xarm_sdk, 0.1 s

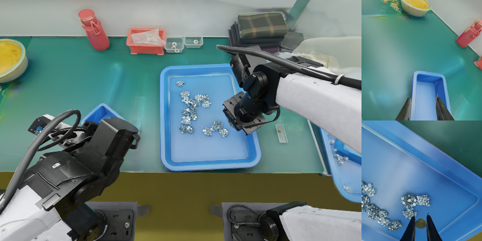R 270 -153 74, 10 3 -99, -82 -56 -10, 13. L 224 253 129, 66 58 -48, 75 -58 33, 31. Camera 59 3 557, 41 0 -91, 1 -100 0
right.set_servo_cartesian([270.4, -152.7, 73.9, -174.4, -1.7, -56.1])
right.set_gripper_position(121)
left.set_servo_cartesian([223.6, 253.1, 129.1, 145.6, -54.4, 81.4])
left.set_gripper_position(286)

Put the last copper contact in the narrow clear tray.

right.set_servo_cartesian([265.7, -188.9, 72.0, -175.0, -1.3, -64.0])
right.set_gripper_position(0)
left.set_servo_cartesian([223.5, 253.1, 129.0, 145.8, -54.4, 81.1])
left.set_gripper_position(292)
